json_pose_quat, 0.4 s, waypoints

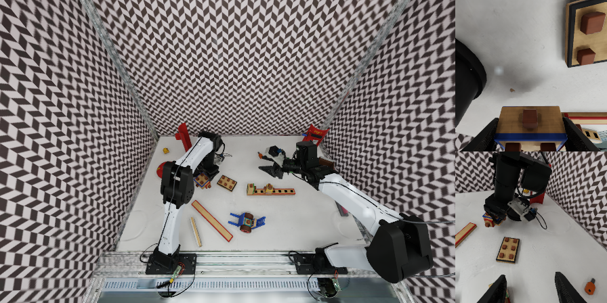R 355 -88 221, 41 82 -41, 91 -38 15, 52. L 373 185 80, -19 18 -97, -67 -75 -1, 64. Camera -44 66 797, 63 1 -78, 0 -100 -1
{"right": {"position": [0.355, -0.088, 0.221], "rotation": [0.247, -0.676, -0.497, -0.485], "gripper": 0.052}, "left": {"position": [0.373, 0.185, 0.080], "rotation": [0.050, -0.926, 0.353, 0.121], "gripper": 0.064}}

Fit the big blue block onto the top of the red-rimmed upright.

{"right": {"rotation": [0.247, -0.675, -0.498, -0.485], "gripper": 0.053}, "left": {"position": [0.384, 0.143, 0.102], "rotation": [-0.029, -0.983, 0.161, 0.088], "gripper": 0.023}}
